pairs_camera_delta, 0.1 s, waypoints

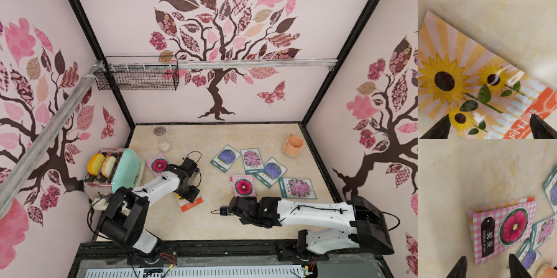R 150 293 797, -10 16 98, -4 -99 16, 45. L -109 265 886, 5 51 86, 87 39 -28, 83. Camera 881, -1 -65 -76

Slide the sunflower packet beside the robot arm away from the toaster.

R: position x=+0 y=+0 z=+0 rotation rx=-0.3 ry=-0.2 rz=+0.1 | L: position x=-7 y=-13 z=+8 rotation rx=-4.7 ry=+1.6 rz=+1.7 grip=+1
